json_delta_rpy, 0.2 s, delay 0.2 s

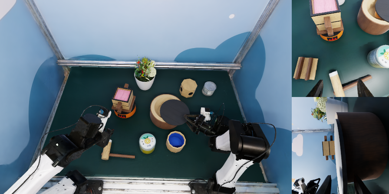R 340 -206 86, 55 82 -15, -8 -13 -99, 36. L 211 183 209, 61 -26 -75, -40 -92 -1, 51. Camera -80 7 901, 56 1 -83, 3 -100 1

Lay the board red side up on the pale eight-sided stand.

{"right": {"grip": 0.37}, "left": {"position": {"x": 23.8, "y": -6.4, "z": -4.7}, "rotation": {"roll": -0.5, "pitch": -1.3, "yaw": 2.2}}}
